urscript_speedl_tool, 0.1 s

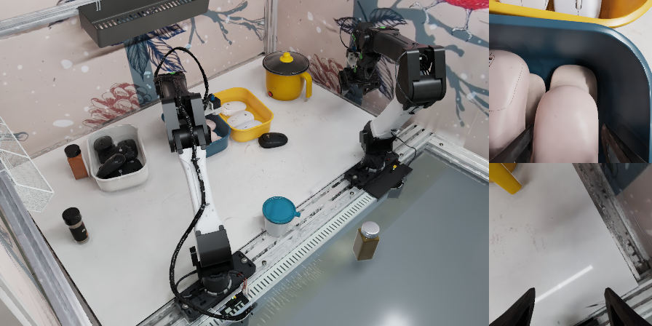R 354 725 1121, -5 94 33, 99 1 14, 74. L -140 813 994, 40 90 15, 56 -11 -82, 69. Camera 859, 0 68 73, 100 1 0

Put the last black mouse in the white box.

speedl(in_tool([0.006, 0.004, -0.002, 0.03, 0.03, -0.01]), a=5) # right
rq_move(52) # right
speedl(in_tool([0.009, 0.003, -0.023, 0.00, 0.00, 0.00]), a=5) # left
rq_move(56) # left
